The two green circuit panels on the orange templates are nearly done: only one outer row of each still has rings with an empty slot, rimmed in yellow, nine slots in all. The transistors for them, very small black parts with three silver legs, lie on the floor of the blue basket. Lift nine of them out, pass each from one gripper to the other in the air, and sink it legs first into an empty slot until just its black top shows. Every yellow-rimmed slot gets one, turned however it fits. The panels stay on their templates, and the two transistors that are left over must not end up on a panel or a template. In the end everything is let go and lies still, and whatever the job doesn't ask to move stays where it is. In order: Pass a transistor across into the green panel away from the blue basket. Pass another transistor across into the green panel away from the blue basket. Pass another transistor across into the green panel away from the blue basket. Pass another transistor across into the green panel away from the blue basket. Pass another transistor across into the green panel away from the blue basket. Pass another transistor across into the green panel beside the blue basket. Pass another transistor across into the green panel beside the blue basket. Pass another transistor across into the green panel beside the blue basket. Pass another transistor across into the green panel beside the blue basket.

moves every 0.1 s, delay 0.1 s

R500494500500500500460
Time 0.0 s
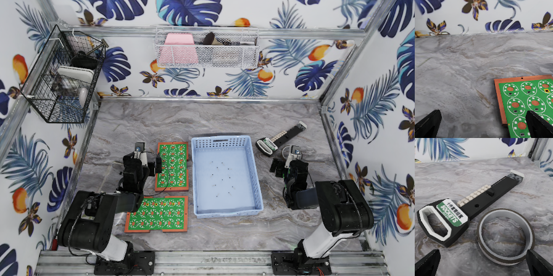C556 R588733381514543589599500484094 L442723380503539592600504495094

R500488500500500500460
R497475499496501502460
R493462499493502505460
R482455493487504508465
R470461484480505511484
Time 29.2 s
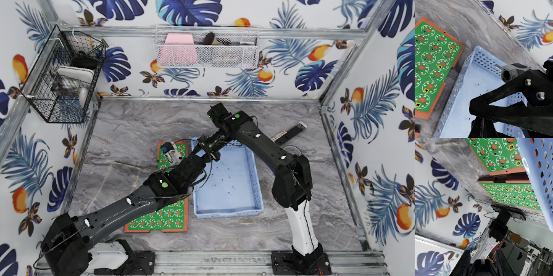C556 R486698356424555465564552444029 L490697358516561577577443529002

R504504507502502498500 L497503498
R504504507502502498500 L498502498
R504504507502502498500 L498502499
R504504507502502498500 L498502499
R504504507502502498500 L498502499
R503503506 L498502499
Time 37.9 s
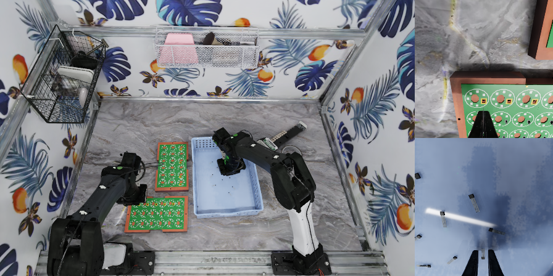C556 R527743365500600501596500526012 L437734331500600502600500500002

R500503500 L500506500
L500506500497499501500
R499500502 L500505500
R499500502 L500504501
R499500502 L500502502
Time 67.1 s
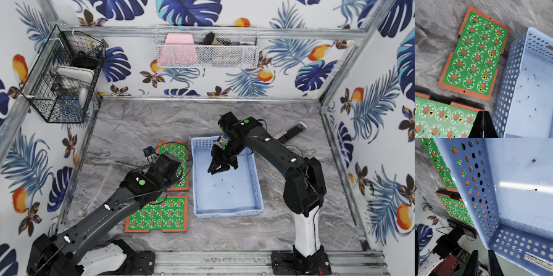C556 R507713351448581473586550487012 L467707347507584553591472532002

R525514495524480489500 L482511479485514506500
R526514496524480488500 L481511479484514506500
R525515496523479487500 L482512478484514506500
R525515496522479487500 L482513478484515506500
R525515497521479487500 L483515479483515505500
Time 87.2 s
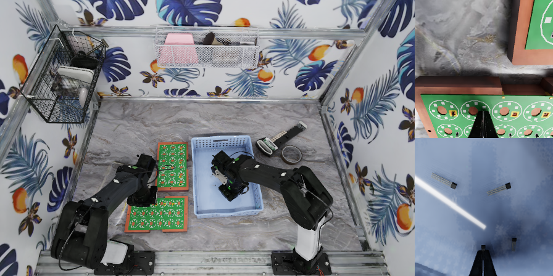C556 R529745343500600501577499564002 L445739331499600497600501501002

hold
R500491500 L501501500501500500515
R500482500 L501500500501499500515
R499474501502497504500 L501488501501499500510
R498467502505494508500 L502475502
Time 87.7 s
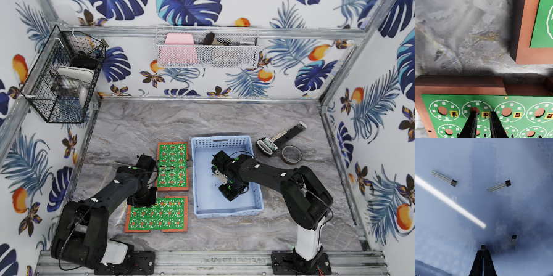C556 R529744342501600500577499564002 L445739330499600497600501501015

R493463506509490512500 L506461506501502494500
R488462509511487514500 L511451513503504489500
R490473508509489512500 L511461510502504490500
R488479510509489511500 L517468511500506487500
R485480512510488512500 L524471513499508483500
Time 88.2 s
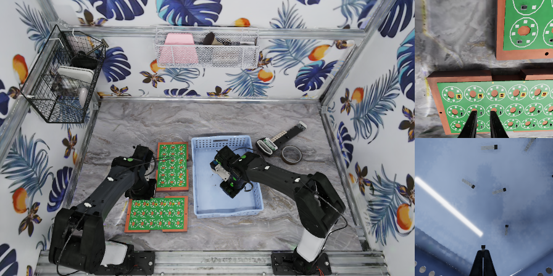C556 R527735344491599507570501572002 L447728334505600498600495497015

R486480512510490512500 L522474515500507484500
R483476515512489514500 L526475520502508482500
R481474517513488515500 L530475520501509481500
R483476515512490513500 L527478519502507483500
R481475516513489514500 L529476523503508481500
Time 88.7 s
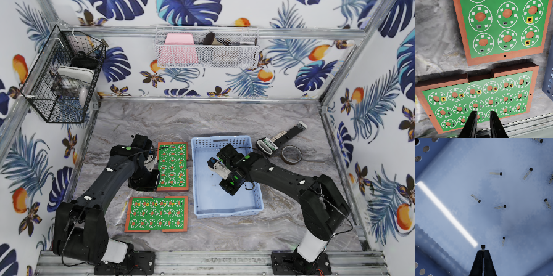C556 R523732348480597514561501579002 L456720341522598496597478489015

R479474517515488514500 L531474524503508479500
R482476515513490513500 L527477522503507482500
R480474517515489514500 L530476524505507481500
R479473518516489515500 L533474524505508479500
R481474516515490513500 L529476522505507482500
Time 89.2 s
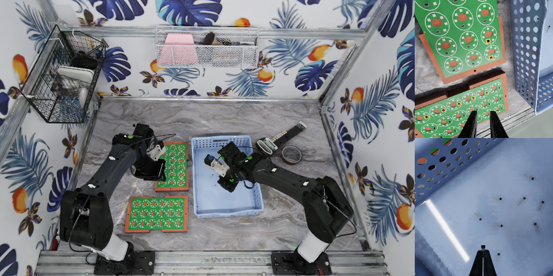C556 R518729353469593521552498585002 L464714348539592495590461481015

R479471518516490514500 L532475525506508480500
R477469520518489514500 L535474526506508478500
R480471517516490513500 L531476523506507481500
R480470518517490514500 L534475525507508479500
R478468519518489514500 L537473526508508478500
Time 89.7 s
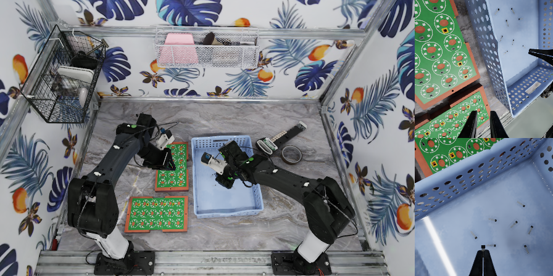C556 R513727357458586529544492589002 L473710356554584495581447474015

R481470517517491513500 L533475525508507480500
R480468517518491513500 L534477524508506482500
R481469516517491513500 L533478520507506484500
R481469516517492512500 L533478521507505486500
R484470514515493511500 L527481518506504488500
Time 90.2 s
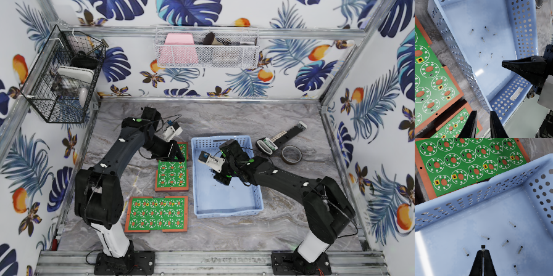C556 R508723362449578535537483591002 L482706363565575495570437467015

R484472514516493511500 L523486513505503490500
R485474513515493511500 L521490510504502492500
R485474513515493511500 L520492508503501493500
R485473513515493510500 L520493508503501493500
R488476511513495509500 L516492507503501493500
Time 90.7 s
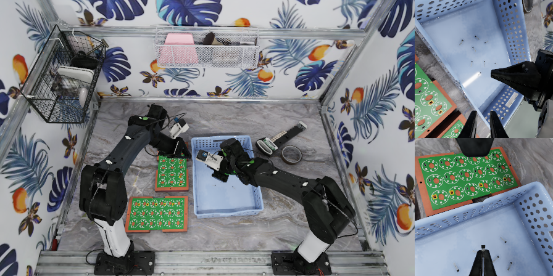C556 R504720365442570540534476591002 L487706365568573496568435465015

R489479510513495509500 L515494506502501494500
R489481509513494509500 L514496505502501494500
R489481509512494508500 L514497504501501494500
R490480509510495507500 L513497503501501494500
R490482508508497506500 L513498503501501494500
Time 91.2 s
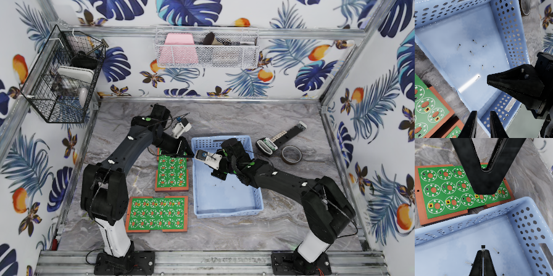C556 R502718367437565543531470590002 L489706366568573496567435464015

R492484507507497506500 L512497502501501495500
R493484506506498505500 L511495502501501495500
R493484506506498505500 L509494503501501495500
R494484506506498505500 L508494503501501495500
R494484506506498505500 L508494503501501495500
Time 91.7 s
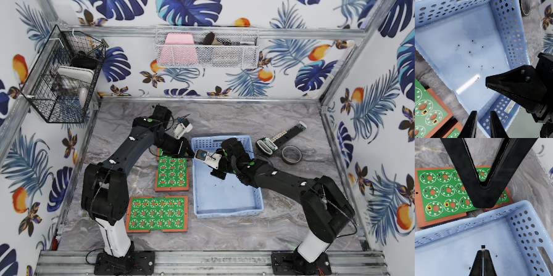C556 R501718368436563544531469590002 L490707366569573497567435465015

R494484505506498505500 L508494503501501495500
R494484505506498505500 L508494503502501495500
R494484505506498505500 L508494503501501495500
R494485505506498505500 L508494502501501495500
R494485505505498505500 L508494502501501495500
R494485505505498505500 L508494502501501495500
R494485505505498505500 L508494502501502495500
R494485505505498505500 L508494502501502495500
R494485505505498505500 L508494502501502495500
R495485505505498504500 L508494502502502495500
R494485505505498504500 L508493502502502495500
R495486505505498504500 L507494502502501495500
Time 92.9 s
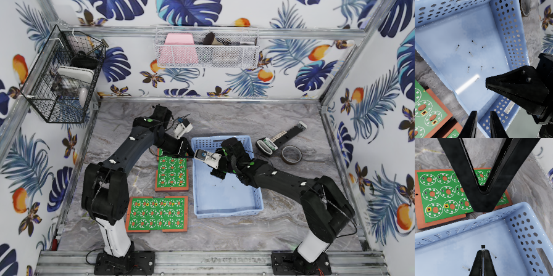C556 R501717368436563544531468590002 L490707366569572496567434465015

R495486505505498504500 L507494502502501496500
R495486505505499504500 L506494502502501496500
R496487505504499504500 L506494501501501496500
R496487504504499504500 L506494501501501496500
R496488504504499504500 L506494501501501496500
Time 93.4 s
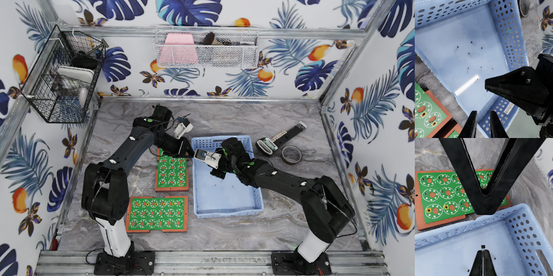C556 R500717368435562544530468590002 L491707366569572497566434464015

R496488504504499503500 L506494501501501496500
R496488504504499503500 L506494501501501496500
R497488504504499503500 L505495501501501497500
R497488504504499503500 L504496501
R497488504504499503500 L502497501
R496488504504499503500 L501498502
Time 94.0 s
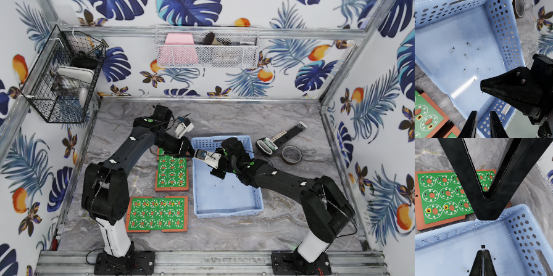C556 R500717368435562544530468590002 L492706366571570496564433464015

R497489504504499503500 L501498502
R497489503503499503500 L501498502
R497490503503499503500 L501498502
R497490503503499503500 L501498502
R497490503503499503500 L501498502
R497490503503499503500 L501498502
R498490503503499503500 L501499502
R498491503503499502500 L501499502
R498491503503500502500 L500498502
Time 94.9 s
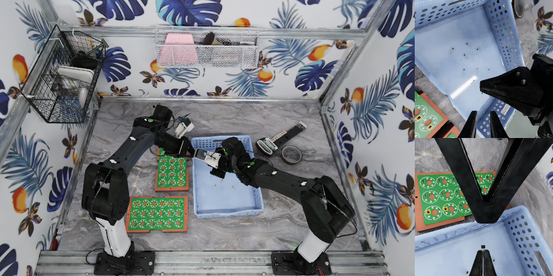C556 R500716369434561544530467590002 L492706367572570496564432463015

R497491502503500502500 L500498501
R497491502503500502500 L500498501
R498491502503500502500 L500498501
R498491503503500502500 L500498501
R497491502503500502500 L500498501
R497491502503499502500 L500498501
R497491502503499502500
R497491502503500502500
R497490503503500502500
R497489503503500502500
R497490503503500502500
R497491502503499502500
R497491502503499502500
R497491502503500502500
R497491502503500502500
R497491502503500502500
R498491503503500502500
R498491503503500502500
R497491502503500502500
R497491502503500502500
R497491502503500502500
R498491503503500502500
R498491503503500502500
R498491502503500502500
R498492502502500502500
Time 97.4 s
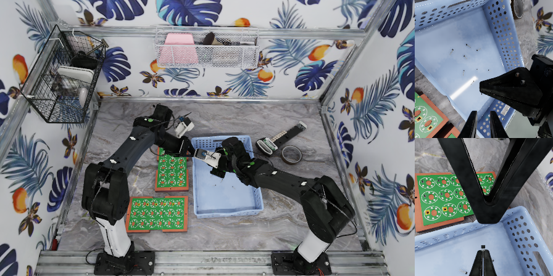C556 R500716369434561545530467589002 L492706367572570497564432463015

R498492502502500502500
R498492502
R498492502
R498492502
R498492502
R498492502
R498492502
R498493501
R499494501
R499494501
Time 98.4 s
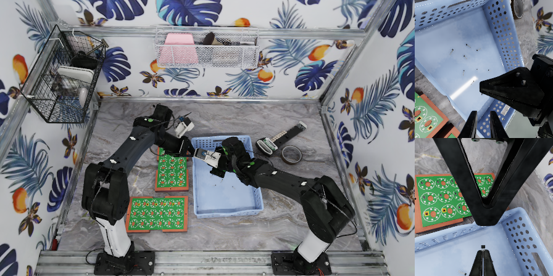C556 R500715369434560545531466589002 L492706367572570497564432463015

R499494501
R499495500
R500497500 L504506500502501499500
R500499500500500500500 L507511500503502499500
R500500500 L507513500503502499500
L509514499503502499500
L509513500504502499500
L510513500504503499500
L508510500504502499500
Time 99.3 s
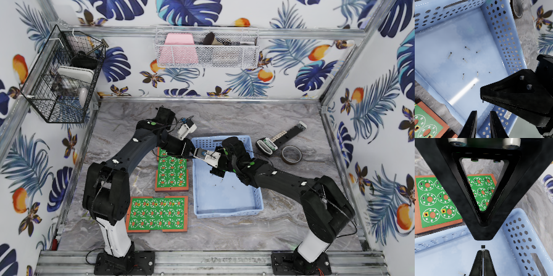C556 R500715369434559545531466589002 L495709367572569497562433459015

L507510500504502499500
L507511500504502499500
L507510500503502499500
L507508500503502499500
L506508500503501499500
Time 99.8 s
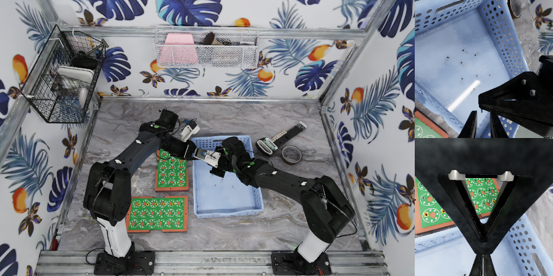C556 R500715369434559545531466589002 L497710367573568499560434455015

L504509499
L503508498
L502505499
L502505499
L501505498
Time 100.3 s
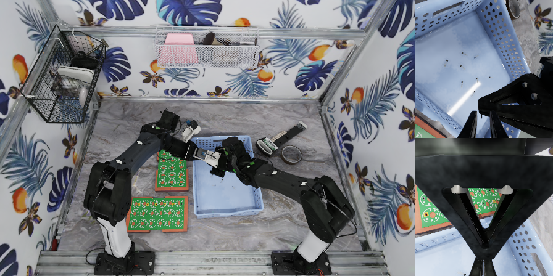C556 R500715369434560545531466589002 L498711367574567500559435453015

L501505498
L501505498
L501505498
L501505498
L501505498
L501505498
L501503498
hold
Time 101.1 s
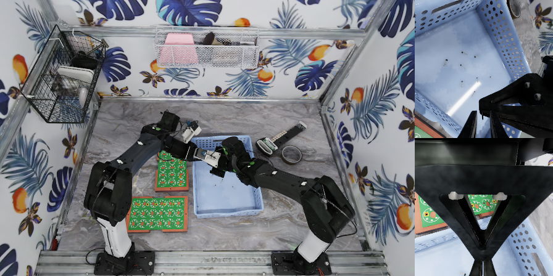C556 R500715369434560545530466589002 L498712367574567499559434453015

hold
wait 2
L500500500500500500495
L500500500500500500495
L500500500500500500494
L499500500500500500495
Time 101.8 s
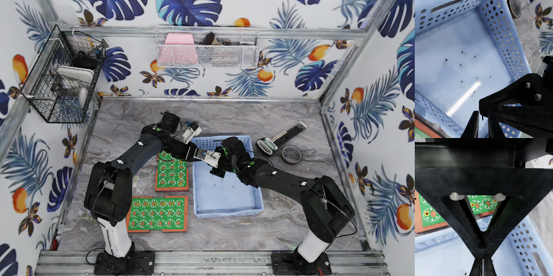C556 R500715369434560545530467589002 L499712367574567499559434454010

L499500500500500500495
L499499500500500500495
hold
hold
R500500500500500500528
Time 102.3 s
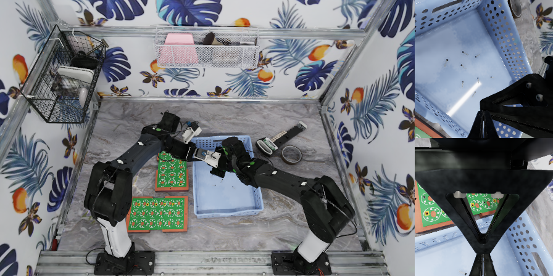C556 R500715369434560545530466589002 L498713367574568500560435453002

R500500500500500500528 L500499500500500500506
R500500500500500500517
hold
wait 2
R504497497500500500495 L495495500
R508493495500500500495 L491491500
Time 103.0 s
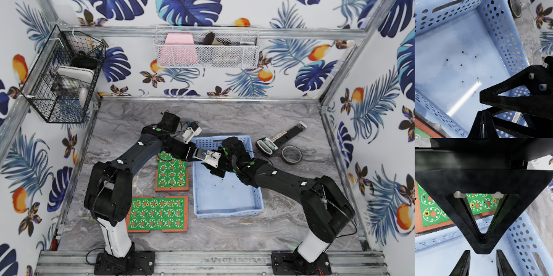C556 R500715369434560545530466589028 L498713367574568499560435454002

R517495495498500496492 L478491494498498504500
R525497495495499491492 L468491490497497508500
R531504496491498485492 L459492484497493513500
R531510496489497481492 L455496479496491518500
R531516494486496478495 L455503472495490522500
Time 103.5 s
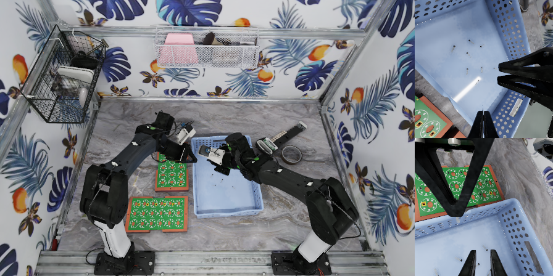C556 R506713371439565544529467590015 L491711363569572498565436459002

R532527492484496476500 L454509469493489525500
R534537492482496473500 L453514468492487526500
R537542491480496472500 L453515468492486527500
R537540490480496471500 L453516468493485527500
R538537490481496472500 L454515468494484527500
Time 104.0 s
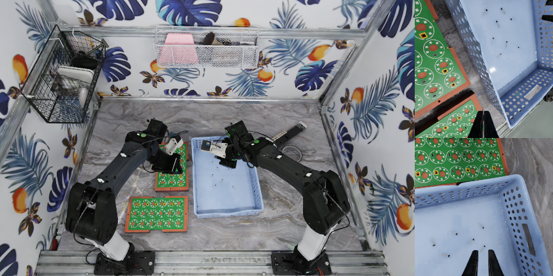C556 R514717374456584531518474595012 L476713350547588500585455473002

R537536489481496472500 L455516468495484527500
R537536488481496472500 L457517468496484527500
R537537488480496472500 L458519468497484527500
R536536486480496472500 L458520469498483527500
R531528484483497478500 L467514480499487521500
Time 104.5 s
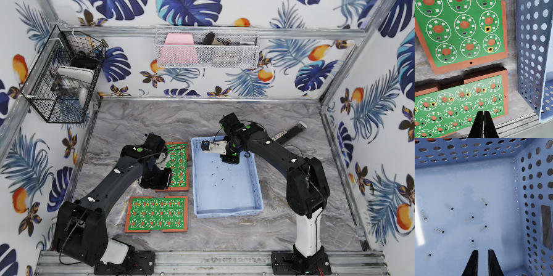C556 R521726376477596517510485598012 L465719338524597500596476488002

R528525483485497481500 L471515485500489517500
R526523483487498484500 L475516490501491514500
R523522486489498486500 L476519488501493513500
R520520486490498488500 L482512493502494510500
R518520486491499491500 L486510499503496508500
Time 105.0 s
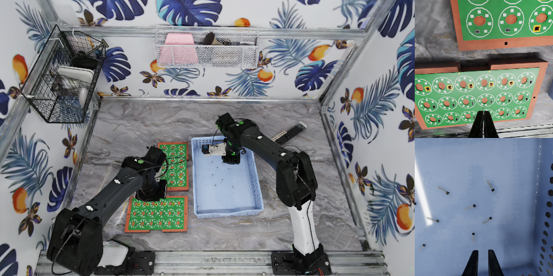C556 R526733376492599508506493600012 L457727330508600498600492499002

R515519488493499493500 L490510502503497506500
R514520488493499494500 L491511502503498505500
R514522487493499494500 L492511502502499505500
R514522486493499493500 L492507503502499505500
R513523486493499493500 L492507503502499505500
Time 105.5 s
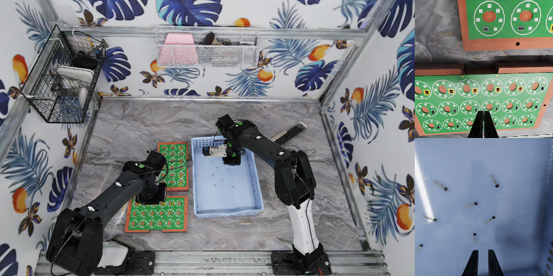C556 R527735376493600507506494600012 L456730331507600500600493500002

R513523487493499494500 L492509502501499505500
R513522487493499494500 L491510500500499505500
R513521486493499494500 L491509500500499505500
R513520486493499494500 L492508500500499505500
R513518486493499494500 L492507500500499506500
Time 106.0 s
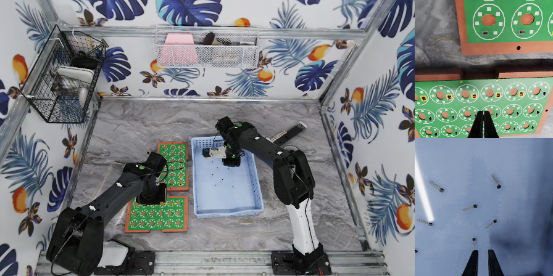C556 R527738376493600507506494600012 L457732331507600502600493500002

R513517486493499494500 L491506500500499506500
R513516486493499494500 L491505499499499506500
R513516485493499494500 L491504499499498505500
R514516485492499494500 L491504499499498505500
R514516485492499494500 L491504499499498505500
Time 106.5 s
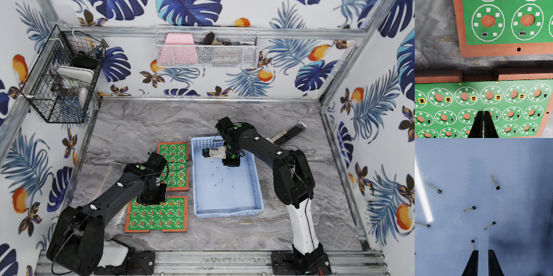C556 R527738376493600507506493600012 L457733331507600502600493500002

R514515485492499494500 L491504499499499505500
R513515485493499494500 L491504499499499505500
R513514485493499494500 L491503498499499505500
R513515485493499494500 L491503499499499505500
R513514485492499494500 L491503499499499505500
R513514485492499494500 L491503499499499505500
R513514485493499494500 L491503498499499505500
R513514485493499494500 L491503499499499505500
R513513486493499494500 L491503498499499505500
R513514485493499494500 L492503499499499505500
R513513485493499494500 L492503499500499504500
R513513485493499494500 L492503499500499504500
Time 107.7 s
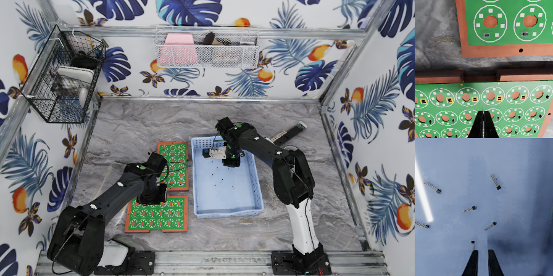C556 R527739376493600507506493600012 L456733332506600502600494500002

R513514485493499494500 L493502498499499504500
R513514485493499494500 L493502499500499504500
R513514485493499494500 L493501499500499504500
R513514484492499494500 L493501499500499504500
R513514484492499494500 L493501499500499504500
R512512487493499494500 L493501499500499504500
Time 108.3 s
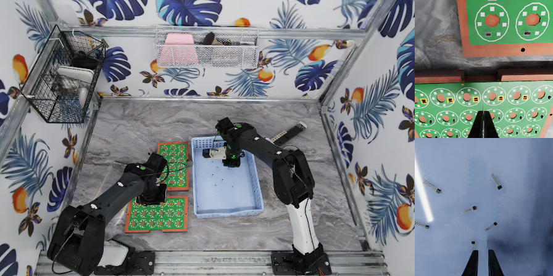C556 R527739376494600506506494600012 L456733331506600502600494500002

R511510487494499495500 L493501499500499504500
R511509488494499495500 L493501499500499504500
R511509488494499495500 L494501499500499503500
R511509488494500495500 L495501499499499503500
R510509488494500495500 L496501499
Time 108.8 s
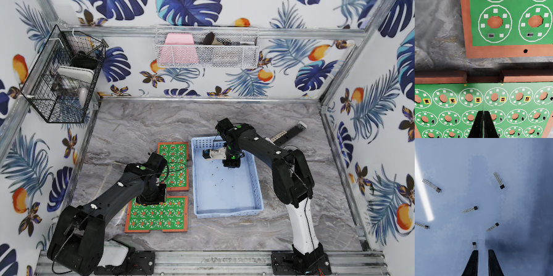C556 R527740376494600506505494600012 L455733332504600502600496500002

R510509488494500495500 L497501499
R510509488494500495500 L497501499
R510509488494500495500 L497501499
R513510489495500494500 L497503500
R514511491496500493500 L497504501
R512509494497500494500 L497505501499499502500
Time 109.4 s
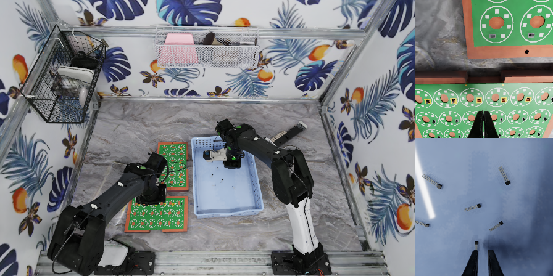C556 R529741374497600504505496600012 L455733332503600502600497500002

R509507496498500495500 L497505501
R507506496498500497500 L497505500499500502500
R506506496497500497500 L497506499498499502500
R505506496497500498500 L497506498498499503500
R505505496497500498500 L497505499498499502500
